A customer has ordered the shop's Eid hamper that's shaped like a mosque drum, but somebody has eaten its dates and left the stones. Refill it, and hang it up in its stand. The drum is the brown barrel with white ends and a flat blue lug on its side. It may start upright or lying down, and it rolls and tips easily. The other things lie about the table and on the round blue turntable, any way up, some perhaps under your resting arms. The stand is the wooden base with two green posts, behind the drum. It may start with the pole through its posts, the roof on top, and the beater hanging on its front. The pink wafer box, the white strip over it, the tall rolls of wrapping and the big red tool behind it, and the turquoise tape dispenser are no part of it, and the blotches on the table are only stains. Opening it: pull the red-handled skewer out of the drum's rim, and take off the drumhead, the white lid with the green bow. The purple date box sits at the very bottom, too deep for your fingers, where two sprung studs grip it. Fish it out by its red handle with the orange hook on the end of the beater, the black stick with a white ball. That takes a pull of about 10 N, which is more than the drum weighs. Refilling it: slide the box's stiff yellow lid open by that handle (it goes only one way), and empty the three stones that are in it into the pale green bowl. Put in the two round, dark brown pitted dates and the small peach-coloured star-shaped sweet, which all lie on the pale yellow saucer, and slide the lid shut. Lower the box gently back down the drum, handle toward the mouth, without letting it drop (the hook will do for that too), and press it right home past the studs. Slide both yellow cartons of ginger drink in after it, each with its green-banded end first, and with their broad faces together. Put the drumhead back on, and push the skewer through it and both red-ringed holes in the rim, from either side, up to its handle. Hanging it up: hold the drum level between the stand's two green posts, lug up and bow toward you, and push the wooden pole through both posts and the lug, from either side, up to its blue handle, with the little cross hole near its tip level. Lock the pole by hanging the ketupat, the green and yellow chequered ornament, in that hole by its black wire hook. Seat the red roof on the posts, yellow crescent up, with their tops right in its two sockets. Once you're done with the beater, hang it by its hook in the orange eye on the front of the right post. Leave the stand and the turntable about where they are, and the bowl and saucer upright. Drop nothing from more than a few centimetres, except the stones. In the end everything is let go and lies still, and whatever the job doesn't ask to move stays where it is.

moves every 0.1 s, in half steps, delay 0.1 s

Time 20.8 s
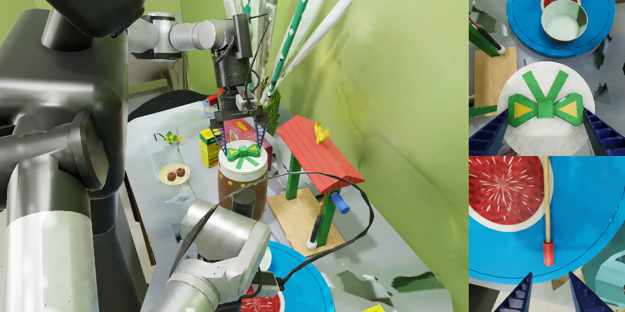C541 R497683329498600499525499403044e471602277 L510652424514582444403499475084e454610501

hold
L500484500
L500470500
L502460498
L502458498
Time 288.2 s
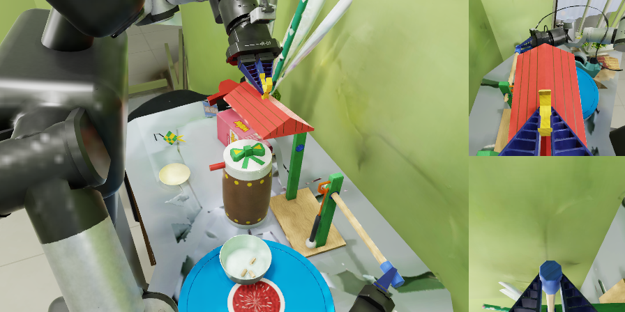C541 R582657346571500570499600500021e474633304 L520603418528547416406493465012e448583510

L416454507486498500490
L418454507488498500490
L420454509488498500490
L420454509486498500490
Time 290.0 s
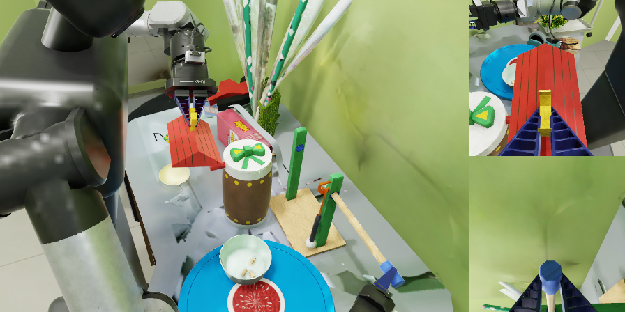C541 R582657346571500570499600500021e474633304 L481630422511544411403487482012e415604510

L436560470497518506490e480542474
L472520483498508502490e491516491
L493504495
hold
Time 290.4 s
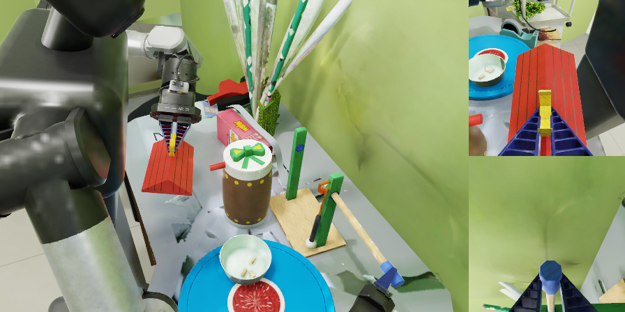C541 R582657346571500570499600500021e474633304 L467645417496544410401483496012e411613505

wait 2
L505510497500498500490e498502498
L517540497504492499490e501508496
L529578495509488497490e503514492
L530608491513488496490e508520489
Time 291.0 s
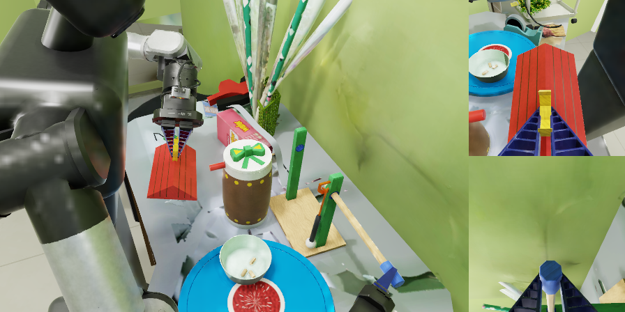C541 R582657346571500570499600500021e474633304 L469648417499546411401484493012e411614505

L522628487517488495490e510524487
L508634485519492493490e508524487
L494628485520498491490e510524487
L484610485518502489490e508520487
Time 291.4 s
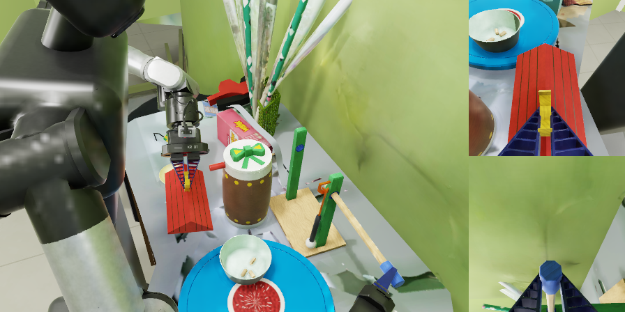C541 R582657346571500570499600500021e474633304 L474674415510557418402491482012e412618502

L480582487514506490490e506516491
L483548489507504495490e505510493
L495518493e505504497
L499504496
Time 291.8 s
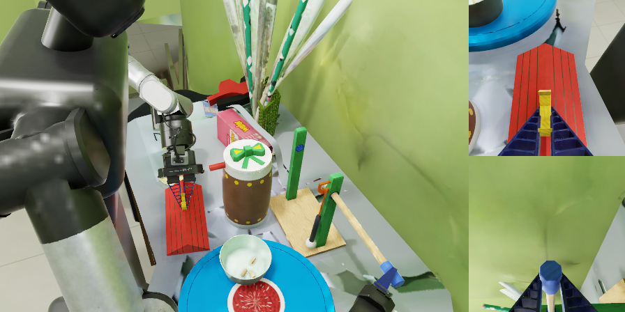C541 R582657346571500570499600500022e474633304 L471692413512564424401499484012e413621501

hold
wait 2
L502506498
L502514500
L502520500
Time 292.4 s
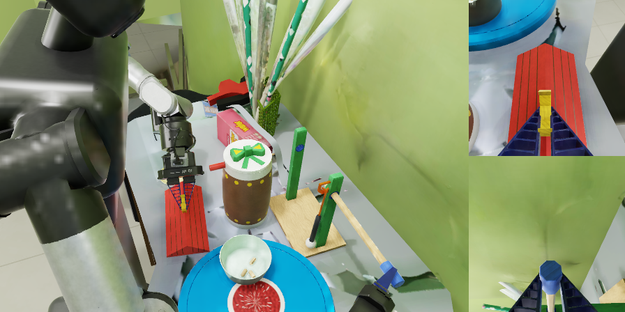C541 R582657346571500570499600500022e474633304 L471693412512564424401500484012e413622500

L502520498502502500490
L502518498
L500518500
L498512500500500500537
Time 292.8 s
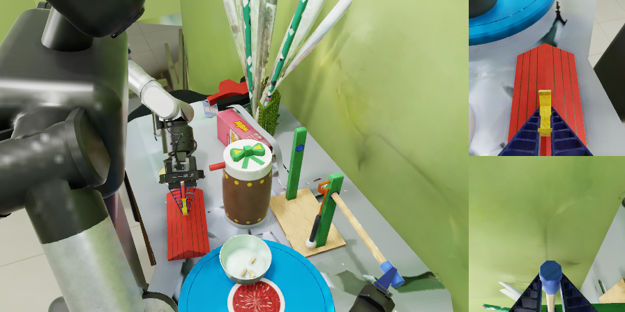C541 R582657346571500570499600500022e474633304 L472697412512565425401500485012e414624499

L500504500500500500537
L500500500500500500528
L498500500500500500508
hold
